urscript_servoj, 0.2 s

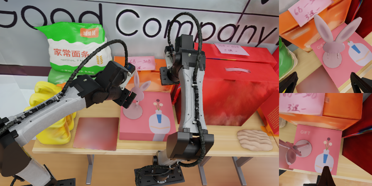R joints -12 76 98 -83 -5 -11, 274 -272 311, 50 -1 -87, 1 -100 2, 0. L joints -55 85 86 -44 -12 -3, 262 -93 275, 56 -47 -68, -70 -70 -10, 93. Camera -250 1 878, 62 -20 -76, -18 -98 11
servoj([-0.2080, 1.3247, 1.7156, -1.4507, -0.0867, -0.1976]) # right
rq_move(255) # right
servoj([-0.9682, 1.4874, 1.4939, -0.7749, -0.2033, -0.0537]) # left
rq_move(1) # left

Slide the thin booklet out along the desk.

servoj([-0.1734, 1.2859, 1.6652, -1.4333, -0.0817, -0.2067]) # right
servoj([-0.9740, 1.3548, 1.4106, -0.8490, -0.2901, 0.0146]) # left
rq_move(0) # left
